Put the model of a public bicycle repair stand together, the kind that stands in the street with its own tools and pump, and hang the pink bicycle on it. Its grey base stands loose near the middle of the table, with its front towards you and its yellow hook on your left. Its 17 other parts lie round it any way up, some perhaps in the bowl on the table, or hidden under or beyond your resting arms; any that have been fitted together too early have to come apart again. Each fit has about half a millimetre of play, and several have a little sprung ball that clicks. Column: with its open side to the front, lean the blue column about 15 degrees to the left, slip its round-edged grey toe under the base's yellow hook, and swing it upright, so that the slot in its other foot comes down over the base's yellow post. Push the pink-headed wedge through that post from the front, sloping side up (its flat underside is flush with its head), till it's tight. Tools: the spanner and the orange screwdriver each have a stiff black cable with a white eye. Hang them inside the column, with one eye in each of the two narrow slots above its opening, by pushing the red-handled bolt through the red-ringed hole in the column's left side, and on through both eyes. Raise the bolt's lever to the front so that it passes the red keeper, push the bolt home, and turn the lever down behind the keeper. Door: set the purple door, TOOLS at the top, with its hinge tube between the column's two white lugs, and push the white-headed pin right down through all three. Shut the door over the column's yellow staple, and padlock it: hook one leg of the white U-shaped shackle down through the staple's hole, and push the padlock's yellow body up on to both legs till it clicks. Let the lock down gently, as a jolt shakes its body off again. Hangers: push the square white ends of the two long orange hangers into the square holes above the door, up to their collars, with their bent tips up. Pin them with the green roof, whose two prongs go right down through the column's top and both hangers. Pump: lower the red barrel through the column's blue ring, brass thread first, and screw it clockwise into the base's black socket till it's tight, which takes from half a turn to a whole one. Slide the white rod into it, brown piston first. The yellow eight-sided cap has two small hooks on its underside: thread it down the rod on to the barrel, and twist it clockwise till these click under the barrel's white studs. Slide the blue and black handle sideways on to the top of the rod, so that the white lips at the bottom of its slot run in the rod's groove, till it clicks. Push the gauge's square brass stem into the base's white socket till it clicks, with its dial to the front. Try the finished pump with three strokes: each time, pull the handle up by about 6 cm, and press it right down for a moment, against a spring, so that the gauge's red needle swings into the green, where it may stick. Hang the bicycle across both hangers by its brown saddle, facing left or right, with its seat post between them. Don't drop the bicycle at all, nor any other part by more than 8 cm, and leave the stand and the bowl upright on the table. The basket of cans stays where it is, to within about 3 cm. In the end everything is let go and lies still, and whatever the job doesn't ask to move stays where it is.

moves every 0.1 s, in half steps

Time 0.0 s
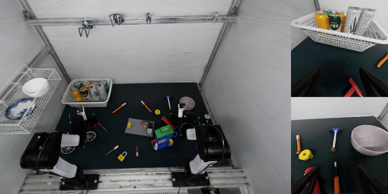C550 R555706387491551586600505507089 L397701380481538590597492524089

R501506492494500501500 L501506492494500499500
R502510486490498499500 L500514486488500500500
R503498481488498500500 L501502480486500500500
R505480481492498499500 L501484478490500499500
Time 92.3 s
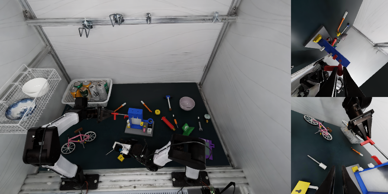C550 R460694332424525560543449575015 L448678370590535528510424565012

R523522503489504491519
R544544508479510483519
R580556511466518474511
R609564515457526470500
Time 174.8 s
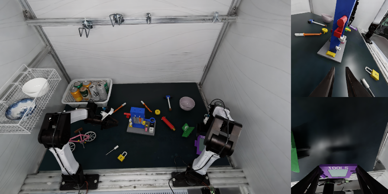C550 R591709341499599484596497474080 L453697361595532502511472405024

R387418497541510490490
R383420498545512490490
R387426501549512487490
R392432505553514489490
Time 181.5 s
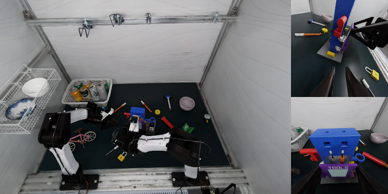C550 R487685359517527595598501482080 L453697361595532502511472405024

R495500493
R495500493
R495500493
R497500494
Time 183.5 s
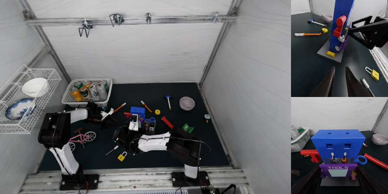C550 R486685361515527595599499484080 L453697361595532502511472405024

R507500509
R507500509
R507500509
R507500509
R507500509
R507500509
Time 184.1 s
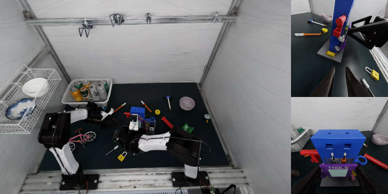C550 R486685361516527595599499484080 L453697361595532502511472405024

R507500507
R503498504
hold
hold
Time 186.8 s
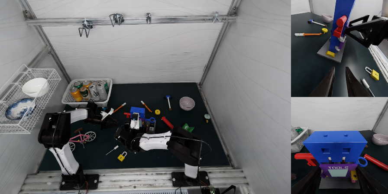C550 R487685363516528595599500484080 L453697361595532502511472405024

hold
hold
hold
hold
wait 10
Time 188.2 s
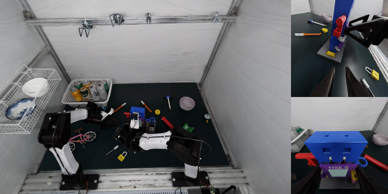C550 R487685363516528595599499484080 L453697361595532502511472405024

hold
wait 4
R500500498502500500514
R497500496502500500509
R510504484499502496507
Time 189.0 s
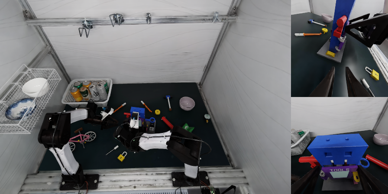C550 R486683364515526595598505483088 L453697361595532502511472405024

R526518472492504483500
R522518455489500481500
R512508444491498481500
R507504449494496483500
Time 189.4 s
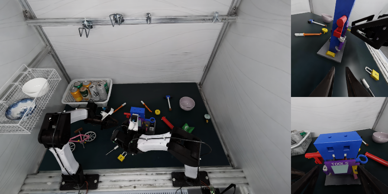C550 R484683359515527595598507483088 L453697361595532502511472405024

R508500458494496485500
R519506473494498483500
R524510483493498481500
R524510487493498481500
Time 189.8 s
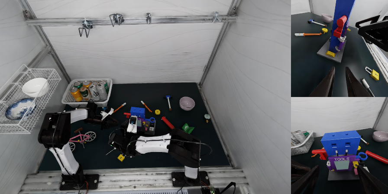C550 R483682356514527595598508483088 L453697361595532502511472405024

R523510489493498481500
R523510489493498481500
R523510489493498481500
R521510489494498483500
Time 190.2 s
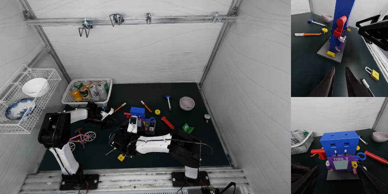C550 R484681355515527595598506483088 L453697361595532502511472405024

R517512492496498484500
R513514492496498486500
R510514497497500490500
R504508497497500494500
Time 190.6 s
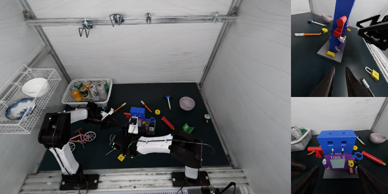C550 R486682354516528595599500484088 L453697361595532502511472405024

R502504500
hold
hold
hold
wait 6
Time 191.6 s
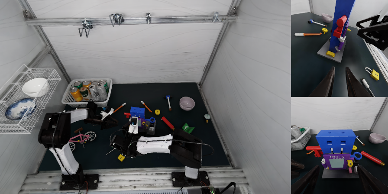C550 R486683354516528595599500484088 L453697361595532502511472405024

hold
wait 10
R484492502502492502500 L495510493488494518512
R470482502505484503500 L488522484477488536512
R469476494508472499500 L479516463470482559506
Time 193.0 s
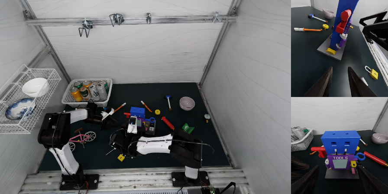C550 R483682355512527595599501487088 L452699360592540502517467407035

R478474485509464495500 L476500443468478577500
R484470472511452490500 L476478429472476591500
R481466464515442490500 L473470423475472600500
R482478454518430485500 L470480425478470606500
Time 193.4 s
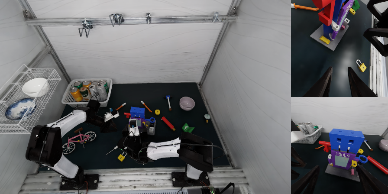C550 R484682351492525597599494509088 L453694349568573501536468412035

R479488446522422485500 L465484434482466607500
R484512444522422483500 L466498442486464605500
R490528443524422483500 L466506446490464602500
R497546452519434479500 L473526451495470596500
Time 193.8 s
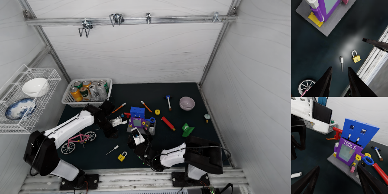C550 R485691343462524589588479543088 L454693337527596498554483418035

R504556459515444480500 L482544458496474589500
R503548475510460483500 L481562464496480575500
R507544481506472485500 L480562472498484561500
R500514488505482495500 L478544487504488542500
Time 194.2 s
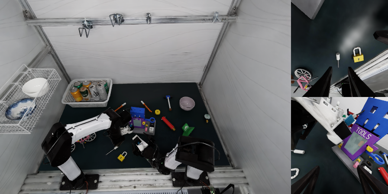C550 R487701339450528582575468557088 L455703330496600492561497420035

R499498492504488501500 L477534495506492529500
R500490498505494505500 L476522499505494520500
R504492499505496503500 L476516501504496516500
R506494499 L482510504506498511500
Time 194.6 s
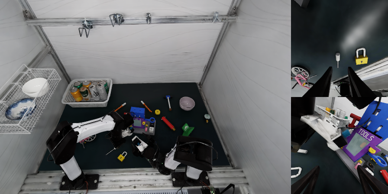C550 R486701338447527580573467560088 L454707328487599491563502423035

R508498499 L485506506505498509500
R506498499 L487504506505500507500
L487502506505500507500
L487502506505500507500
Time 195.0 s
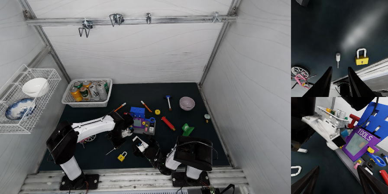C550 R487701338446526580573466560088 L454707328486599491564502423035

L487502506505500507500
L489502506505500507500
L492500503
L496500503
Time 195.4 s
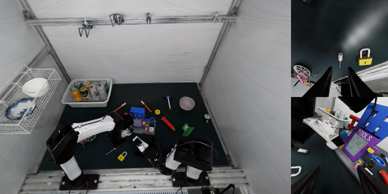C550 R487701338446526580573467560088 L452708329483598494564506423035

hold
hold
hold
hold
L506514503501504496500
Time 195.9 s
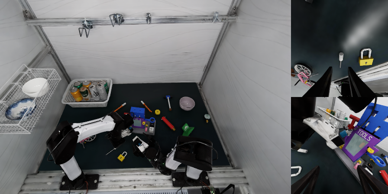C550 R487701338446526580573467560088 L452708329483598494564507423035

L513528508505506493500
L504542501503506495500
L496548499500504498500
L494542497
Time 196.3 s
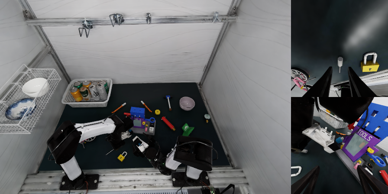C550 R487701338446526580573467560088 L451714328483598494563506423035

L494532499498504500500
L499520504
L501512506
L501506504
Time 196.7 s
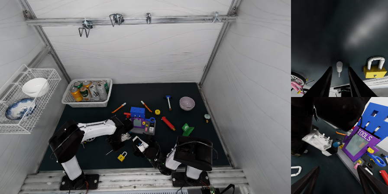C550 R487701338446526580573467560088 L450717327482598493563506422035

L499504504
L499502504
L499502504
hold
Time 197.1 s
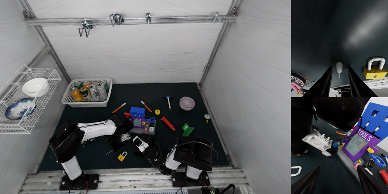C550 R487701338446526580573467560088 L450717327482598494562506422035

hold
L500500502500502498495
L500500502500500500495
L500500500500500500491
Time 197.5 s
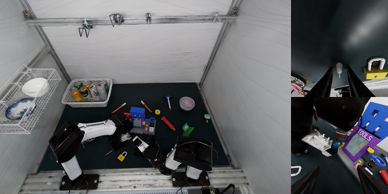C550 R487701338446526580572466560088 L451718327483598494561506421030

L500500500500498500491
L500500500500498500491
L500500500500498500491
L500500500500498500491
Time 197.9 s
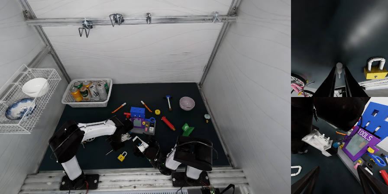C550 R487701338446526580572466560088 L451718327483598494561506421016

L500500500500500500492
L500500500500500500494
L500500500500500500495
L500500500500500500495
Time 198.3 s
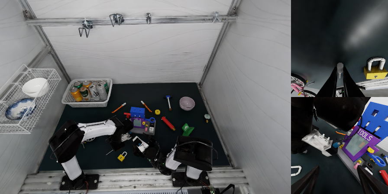C550 R487701338446526580572466560088 L451718327483598494561506421011

L500500500500500500495
L500500500500500500506
hold
hold
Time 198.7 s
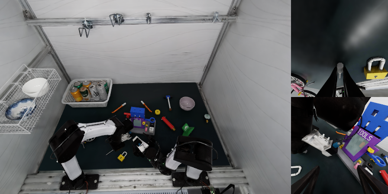C550 R487701338446526580572466560088 L451718327483598494561506421011

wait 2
L495492495496500503500
L488484489495500505500
L495470493496500501500
L502454498499500496500
L521430517511502480500
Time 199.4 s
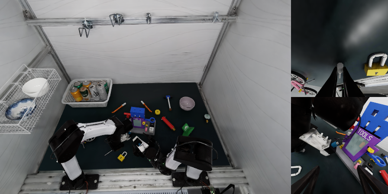C550 R487701338446526580572466560088 L449716327481598492561506421011

L537408535524502466500
L550380552539502446500
L559364563549504433500
L562350570560504421500
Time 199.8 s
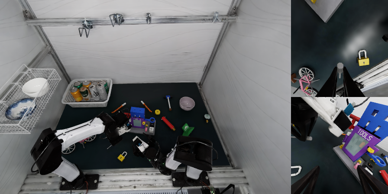C550 R487701338446526580572466560088 L453702333500600507563506423011

L563346574567504414500
L558354571569506412500
L554362569571506414500
L554372569571506416500
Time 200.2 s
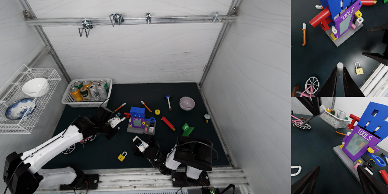C550 R487701338446526580572466560088 L458682343540582541568504427011

L556374569572506419500
L558380569568506424500
L558382567567506428500
L555392563562506435500
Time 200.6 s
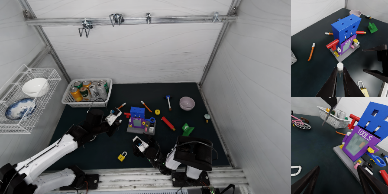C550 R487701338446526580572466560088 L462675351559555558569502428011

L552396557556506440500
L551408549549506447500
L551424546540506456500
L548444538532506465500
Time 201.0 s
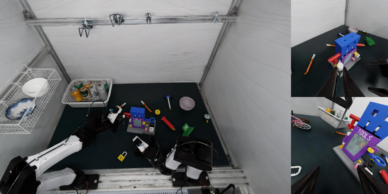C550 R487701338446526580573466560088 L467673358567536565570500428011

L543454534526504472500
L540458527523504479500
L537460521520506481500
L532458514518506485500
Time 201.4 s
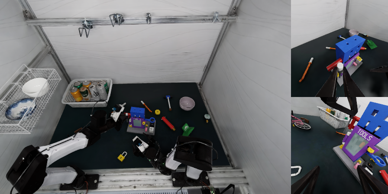C550 R487701338446526580573466560088 L471676362568532566570498429011

L528456510516506486500
L525450505516504486500
L523446503516504486500
L521446503516504488500
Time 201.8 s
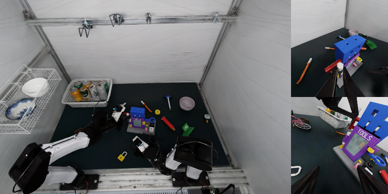C550 R487701338446526580573466560088 L472676363569532565570497428011

L517448504516504488500
L517448506516504488500
L517448504516504488500
L515452504515504490500
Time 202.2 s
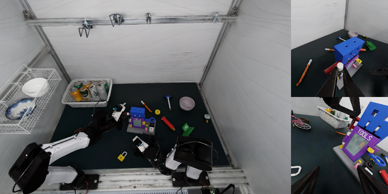C550 R487701338446526580573466560088 L473675363569529566569498428011

L513458504513504490500
L511462505511502492500
L508466503511502492500
L508466503509502493500
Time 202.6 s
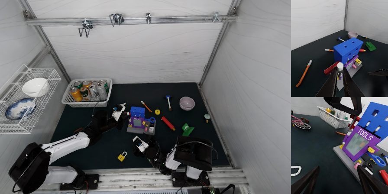C550 R487701338446526580573466560088 L473674363570528566569498428011

L508468503509502493500
L508468503509502493500
L504474501507502495500
L496504499
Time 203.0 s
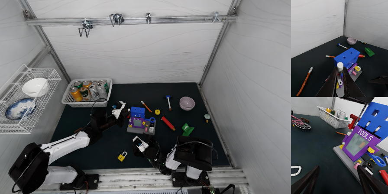C550 R487701338446526580573466560088 L475666364572519567568500427011

L493528493491500505500
L493532493491500507500
L493530493491500507500
L493530493491500507500
L493530493491500505500
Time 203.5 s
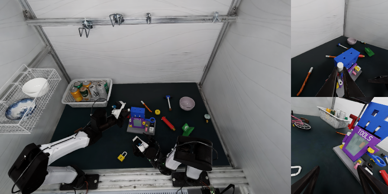C550 R487701338446526580573466560088 L475667364572519567568500427011

L495528495493500505500
L495526495493500505500
L496518499
L496508503
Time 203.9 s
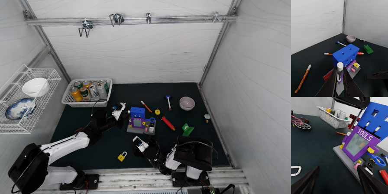C550 R487701338446526580573466560088 L475670363572523565567499426011

L499502504
L499500504
L497500505
L497500505
L499500504
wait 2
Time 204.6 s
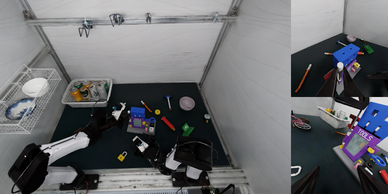C550 R487701338446526580573466560088 L474670363572523566568499427011

hold
hold
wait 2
L501492504505500495500
L501484506511500492500
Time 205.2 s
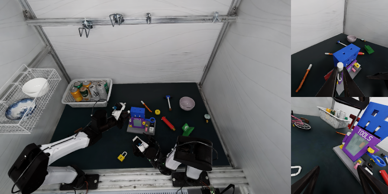C550 R487701338446526580573466560088 L474670363571522566568499427011

L500496502509502493500
L500512500505502493500
L498522498
L498522498499502496500
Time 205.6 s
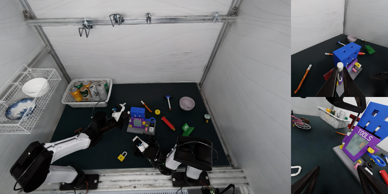C550 R487701338446526580573466560088 L474672363572520567568499427011

L500508498
hold
hold
hold
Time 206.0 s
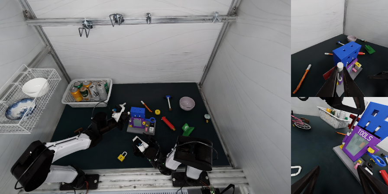C550 R487701338446526580573466560088 L474673363572520567568499427011

hold
hold
hold
hold
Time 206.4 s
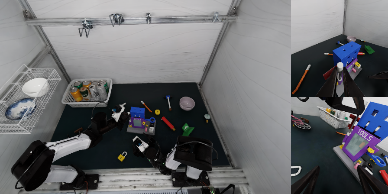C550 R487701338446526580573466560088 L474673363572519566568498426011

hold
hold
hold
L500502502502500500500
L500502502504500499500
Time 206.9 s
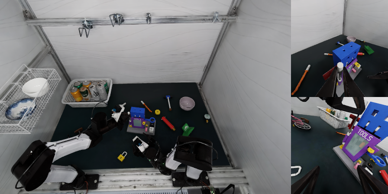C550 R487701338446526580573466560088 L474673363573519566568498426011

L500508502
L500510500502500502500
L500504500
hold
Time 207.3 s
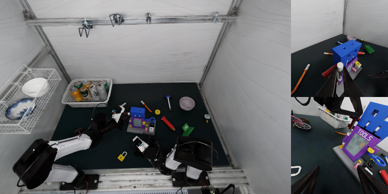C550 R487701338446526580573466560088 L474675363573519566568498426011

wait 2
L502496500
L502494500504500499500
L502500500
L502506500
L502512500
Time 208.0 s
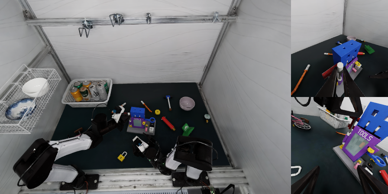C550 R487701338446526580573466560088 L474675363573518566568499426011

L502516500
L502516500
L504520499
L504524499495500505500
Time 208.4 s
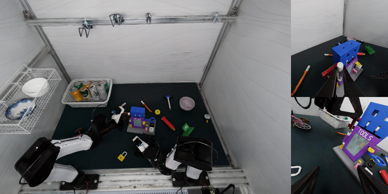C550 R487701338446526580573466560088 L474675363573515567568500426011

L502524500495500505500
L500524500493500505500
L500524498493500505500
L502524498493500505500
L502524498493500505500
L502524498493500505500
L500524498493500505500
L500524498493500505500
L500524498493500505500
L502524498493500505500
L500524498493500505500
